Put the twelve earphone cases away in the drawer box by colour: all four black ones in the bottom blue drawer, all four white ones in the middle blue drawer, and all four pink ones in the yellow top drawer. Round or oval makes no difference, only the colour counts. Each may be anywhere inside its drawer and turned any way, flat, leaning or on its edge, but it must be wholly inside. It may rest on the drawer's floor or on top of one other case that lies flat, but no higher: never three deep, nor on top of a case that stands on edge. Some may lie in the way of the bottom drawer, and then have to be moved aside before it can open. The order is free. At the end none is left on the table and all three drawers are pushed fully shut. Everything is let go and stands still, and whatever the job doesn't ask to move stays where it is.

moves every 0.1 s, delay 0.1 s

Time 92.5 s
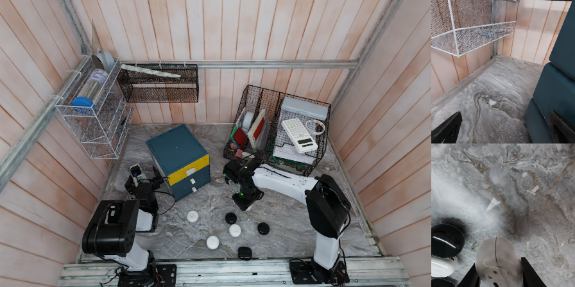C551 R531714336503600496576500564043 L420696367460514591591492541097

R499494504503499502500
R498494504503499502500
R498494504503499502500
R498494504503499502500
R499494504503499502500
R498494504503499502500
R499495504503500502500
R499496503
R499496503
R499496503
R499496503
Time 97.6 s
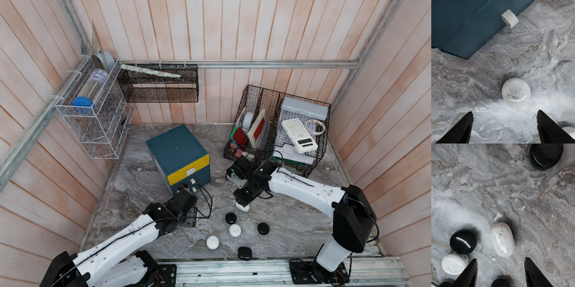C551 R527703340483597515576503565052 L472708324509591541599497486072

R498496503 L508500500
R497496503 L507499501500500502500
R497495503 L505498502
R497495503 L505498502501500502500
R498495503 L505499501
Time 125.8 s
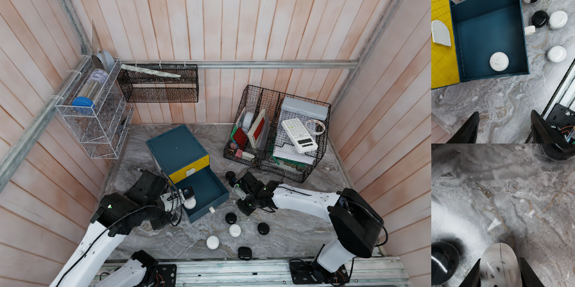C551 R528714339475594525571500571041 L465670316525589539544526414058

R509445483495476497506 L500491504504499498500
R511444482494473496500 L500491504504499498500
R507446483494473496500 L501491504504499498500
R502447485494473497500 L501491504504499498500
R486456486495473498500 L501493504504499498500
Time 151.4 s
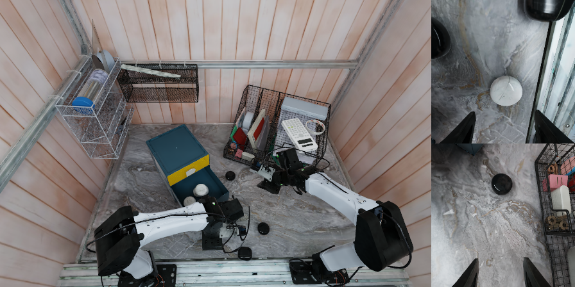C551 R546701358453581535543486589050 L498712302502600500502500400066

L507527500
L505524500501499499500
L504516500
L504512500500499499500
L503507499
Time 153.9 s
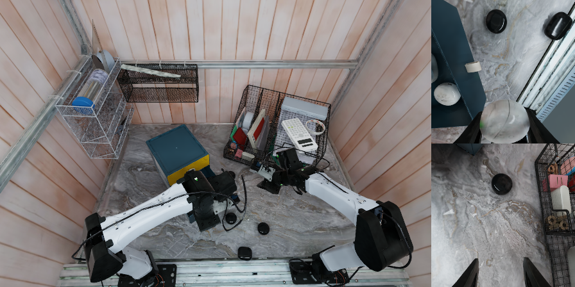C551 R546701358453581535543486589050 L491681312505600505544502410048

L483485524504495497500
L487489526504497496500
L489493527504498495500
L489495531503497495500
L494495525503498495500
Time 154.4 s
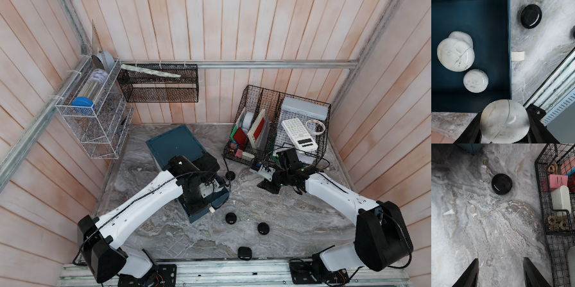C551 R546701358453581535543486589050 L481680323504600508554504416048

L497497520502500496500
L498496516502500496500
L497496515501500496500
L499496513501500496500
L500495511501501496500
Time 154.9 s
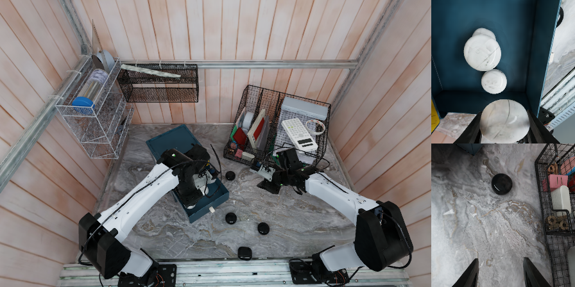C551 R546701358453581535543486589050 L477682330503600507557504418048

L502494509502501496500
L502494509502501496500
L501495508502500497500
L500496509501499497500
L502495507501500497500
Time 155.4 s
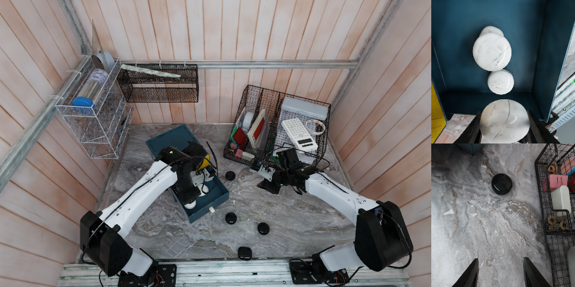C551 R546701358453581535543486589050 L475683332503600506557503418048

L503495506501500497500
L505493504502501497500
L505493504502501496500
L505492504502500496500
L505492504502500496500
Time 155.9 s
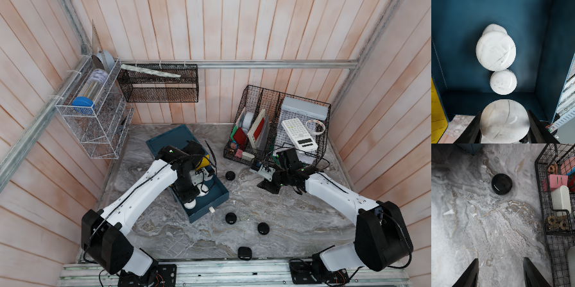C551 R546701358453581535543486589050 L475684332503600506557503418048

L506492503502500497500
L506492503502500497500
L506492503502500496500
L506493503502500496500
L506493503502500496500
L506493503502500497500
L505493503502500497500
L505493503502500497500
L506497504502501496500
L507502505501501495500
L505514505498501498500
L502526505493500501500
L501530504492500502500
L502527504494500501500
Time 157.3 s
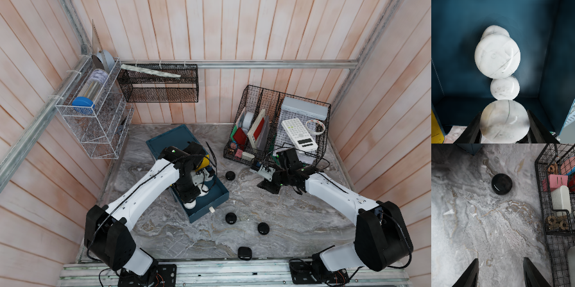C551 R546701358453581535543486589050 L475692334500600500557500418048

L503518502
L504512501
R499501498500504499500 L503507500500500497500
R498503496501507499500 L503504500499500498500
R492499493505513500500 L503500500499500498514
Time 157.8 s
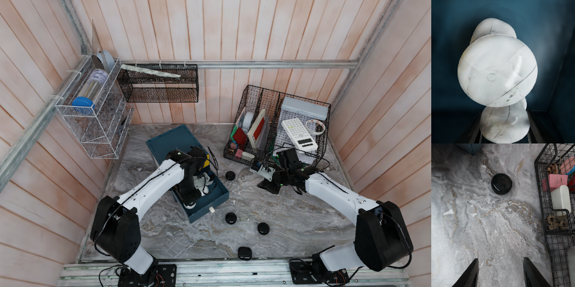C551 R546702357455581537545486588050 L474697334499600498557499418051

R485493490509517502500 L503500499499500498510
R478488486512518505500 L502500498499500498505
R476485484513519508500 L502499498
R476486483513519509500 L502499497
R485489493510517508500 L502498497
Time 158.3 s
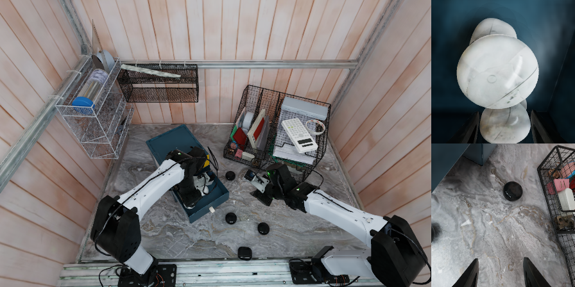C551 R535700345455574550555479581050 L474697334499600498557499418059

R485489494510517510495 L501493496498500498500
R483488491510518513495 L501488496
R477488483511517514500 L500484495497500499500
R473485481512517517500 L501475496500500497500
R474483484512520520500 L501469496502500496500
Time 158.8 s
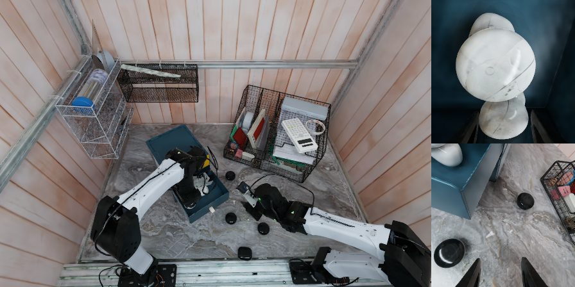C551 R526699336454566560565479573045 L474695333499600497557498418059

R479483489511519520500 L501469495503500496500
R478484490510519522500 L498468491508500493500
R476486490509519523500 L496468487513500490500
R477488490508516520500 L495472486513500490500
R475485491507514521495 L494473483514501489500
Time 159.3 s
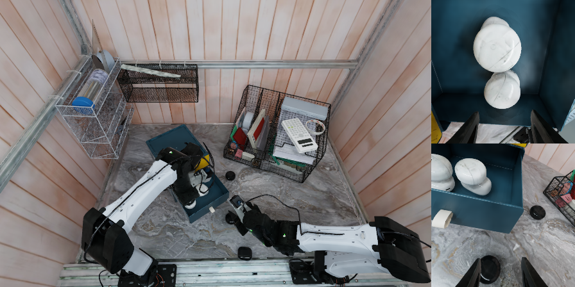C551 R514697326449550570576487564045 L472685330505600507557503418059

R473482493506513522495 L494474483514501489500
R472481493505510521500 L493477483513501490500
R466484494504507518500 L492474482514500490500
R461485497504505516500 L492473481515500489500
R462490507503502510500 L492475480513500491500
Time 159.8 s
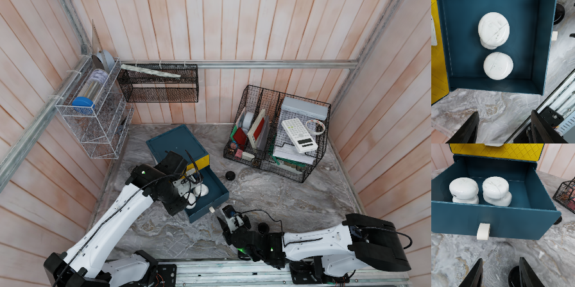C551 R502696321446539574580497560041 L468676322515596525558512419059

R467494517502500505500 L492476481511500492500
R474493525502500503500 L495482487507500494500
R476493528 L497487491504500496500
R475496531 L500492496502500497500
R472497534501499501500 L501493498502500497500
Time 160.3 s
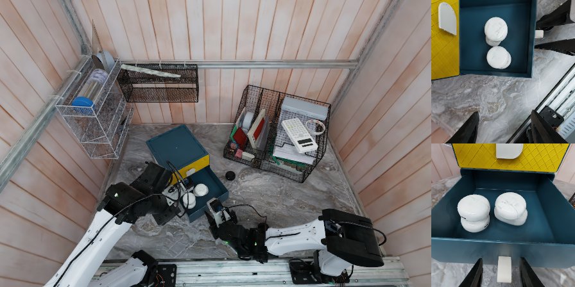C551 R492696328445538574580498560041 L465670317520592534559517421058

R470497538 L502493500502500497500
R470497540501499500500 L502493500502500497500
R475498532 L502493500502500497500
R477500531 L503493500502501497500
R480503528501500498500 L503493500502501497500
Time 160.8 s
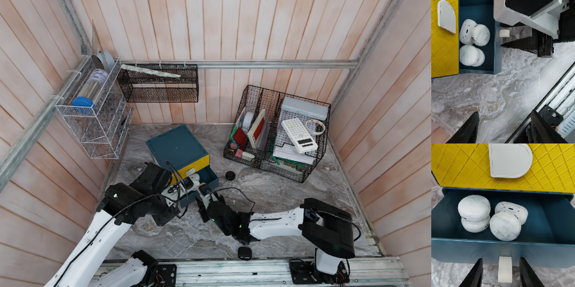C551 R483696342444538574580499560041 L464670317520592534559517421058

R481505529 L503493500502501497500
R488505520 L503493500502500497500
R490504517 L503493500503500497500
R492503515500501499500 L503493500502500497500
R490502517 L503493500502500497500
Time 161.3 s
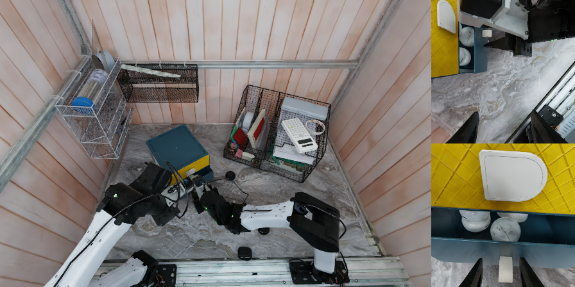C551 R478696349445538574580498561041 L464670317520592534559517421058

R492501517501502500500 L503494501502501497500
R494502513 L503493500502501497500
R495501512 L503493501502500497500
R494501512501502500500 L503493501502500497500
R493500514501503501500 L503493500502500497500
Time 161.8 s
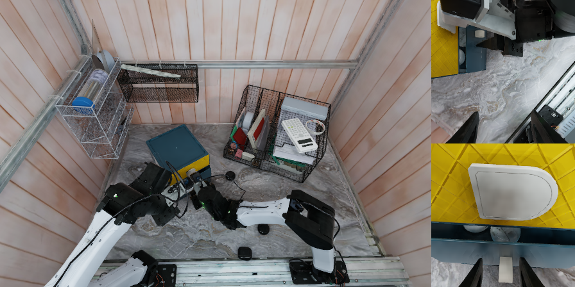C551 R475695352445538574580499560041 L464670317520592534559517421058

R494500513501503501500 L503493500502500497500
R496500511501503501500 L503493501502500497500
R497500510501503501500 L503493501502500497500
R497501509 L503493500502500497500
R498501509 L503493500503500497500
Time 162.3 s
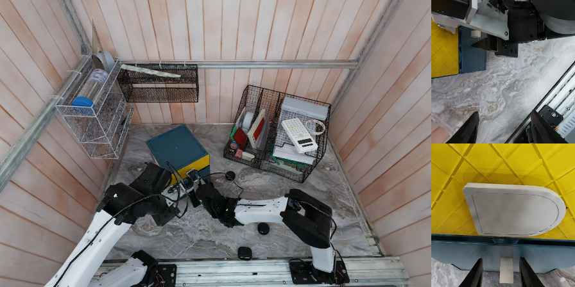C551 R474695354445538575580499560041 L464670317520592534559517421058

R499502508 L503493500502500497500
R499502508 L503494501502500498500
R499502508 L503494501502500498500
R499502508 L503493501502500497500
R499502508 L502493501503500497500
R499502508 L503493500503501497500
R500501507 L503493500502500497500
R500500505 L503494501
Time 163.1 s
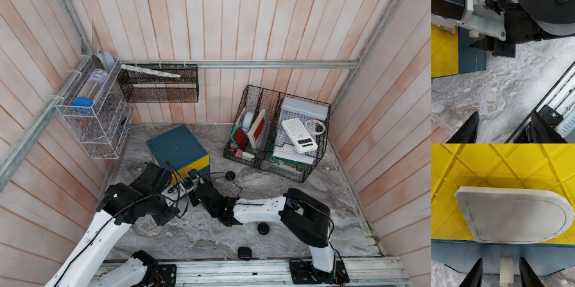C551 R474696355446538575581499559041 L464670317520592534559517421058

R501498503 L503494501
R500497502 L503493501502500497500
R500497503 L503493500502500497500
R500497503 L503493500502500497500
R500497502 L502494501502500498500
R500497502 L502494501
R500497502 L502494501
R500497502 L502494501502500498500
R500497503 L502494501
R500497503 L502494501
R500497502 L502495501
R500497502 L502494500
R500497502 L502494501
R505494497502502503500 L502495501
R510491492503504504500 L502495501
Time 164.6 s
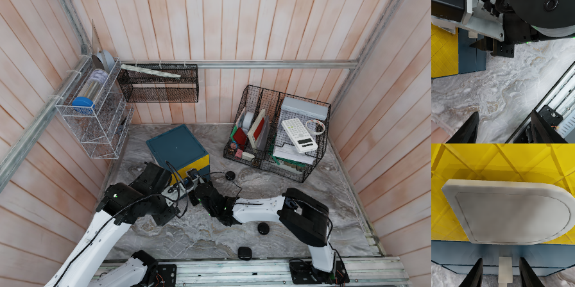C551 R474696356446538576581499558041 L465670317520592534559516421058

R514497485502504505500 L502495501
R517502480500503505500 L502495501
R513510478498501503500 L502495501
R508512481497499503500 L502495501
R506514485497499502500 L502495501
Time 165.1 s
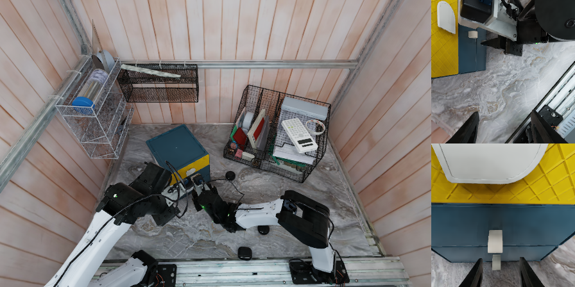C551 R479703352450538578584499555041 L465670317521592534559516421058

R505514488497499501500 L502495501
R504516488497499499500 L502496501
R503519488497498498500 L502498500
R503522487496498497500
R504523488496498497500
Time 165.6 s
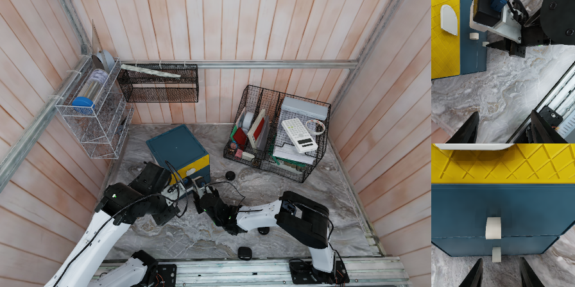C551 R480705351450539577584500554041 L465669317521591535559517421058

R504521488496498497500
R503519488497498497500
R503519488497497497500
R502519488497497497500
R502518488497497497500
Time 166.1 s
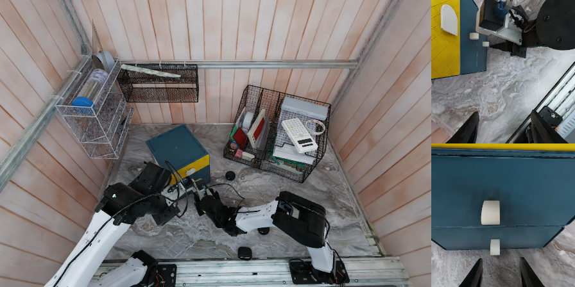C551 R481710350451542577584499554041 L465669317521591535559516421058

R501515488497497498500
R501512488497497498500
R501510488497497499500
R501510489497497499500
R501510489498497499500
R501510489498497499500
R501510488498497498500
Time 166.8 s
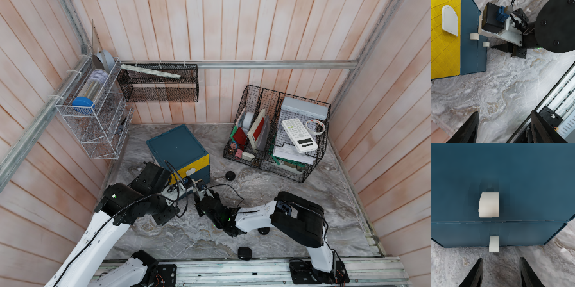C551 R481710350451542577584499554041 L465669317521591535559517421058

R501511488497496498500
R501511489497497498500
R501511489497497498500
R501511489497497498500
R501511489497497498500
R501511489497497498500
R501510490498497498500
R501507492498497498500
R501504496
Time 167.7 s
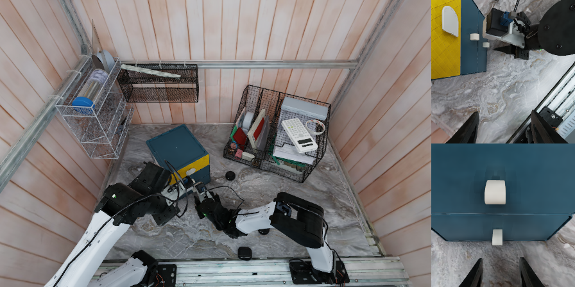C551 R481713348450544575583499556041 L465669317522591535559517421058

R501502498
hold
hold
hold
hold
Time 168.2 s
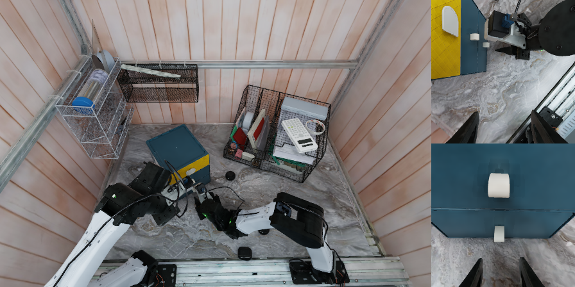C551 R481713347450544574582499557041 L465669317522591535559517421058

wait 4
R500498501
R500498501
R494496506
R488494511500499501500
R483496518500498500500
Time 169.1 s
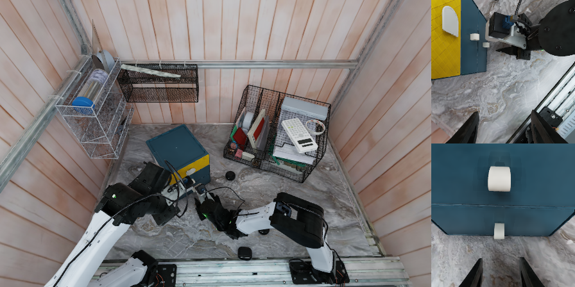C551 R481714347450546573582499557041 L465669317522591535559517421058

R480500522
R486505523
R490506520
R492502514
R493499511
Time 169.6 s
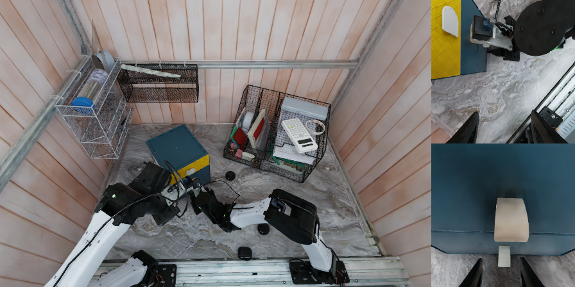C551 R475713353448546572581500558041 L465669317522591535559517421058

R495499509501501500495
R497501508501501500495
R498501508501501500492
R498500507501501500492
R498500508501501500492
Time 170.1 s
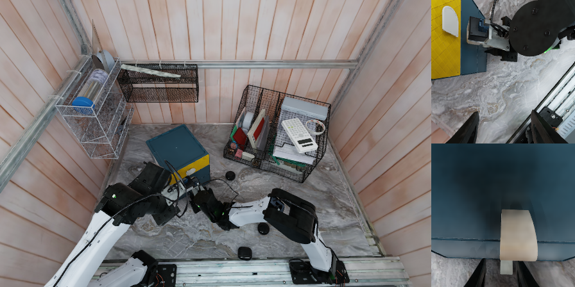C551 R474713354448546572581500559030 L465669317522591535559517421058

R498500508501501500492
R498500508501501500492
R498499508502501500492
R501497502502502502492
R505494495503503503492
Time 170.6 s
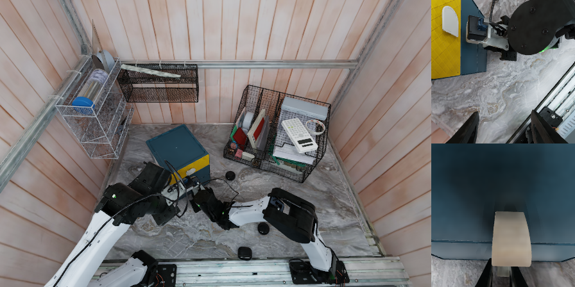C551 R475713355449545573582499558015 L465669317522591535559517421058

R512493484503503504493
R519493475502504504494
R526494467501504503495
R528494465501505503495
R521494475501505503506
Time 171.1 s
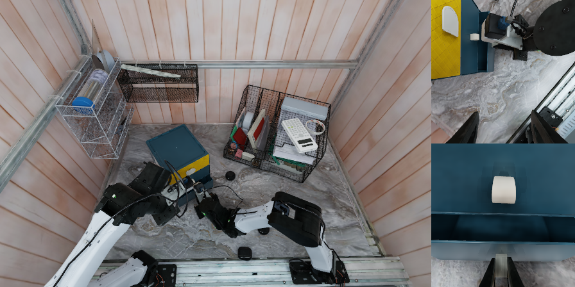C551 R482713346449544574582499557013 L465669317522591535559517421058

R521495475501505503500
R522495474501504502500
R521496476500504502500
R520497477500503501500
R517498480500503501500
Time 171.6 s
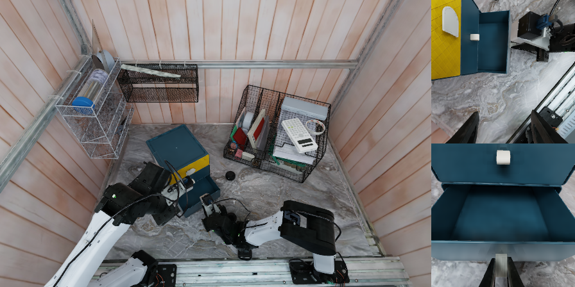C551 R488713335449544574582499557014 L465669317522591535559517421058

R517499479
R515499483
R513500486500502500500
R511501488
R510501489
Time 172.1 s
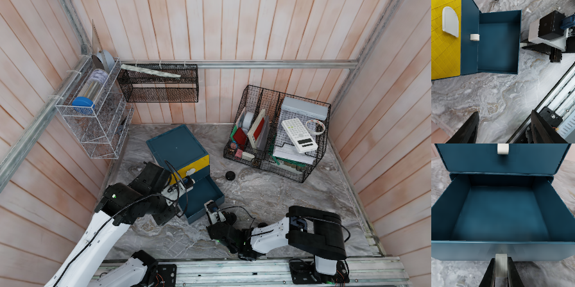C551 R492713329450543575583499556014 L465669317522591535559517421058

R510502489500501499500
R509502489
R509503489
R509503488499500499500
R508503490
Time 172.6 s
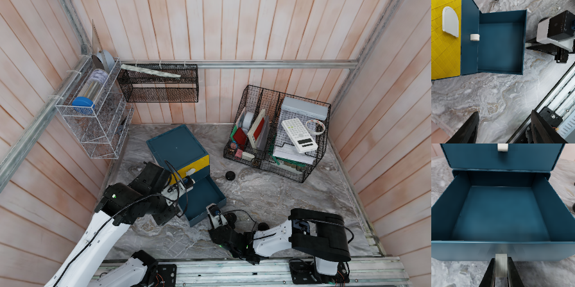C551 R494713326450543575583499556014 L465669317522591535559517421058

R507503493
R505503495
R505503495
R505503495
R505503495
R505503495
R505503495
R504503496
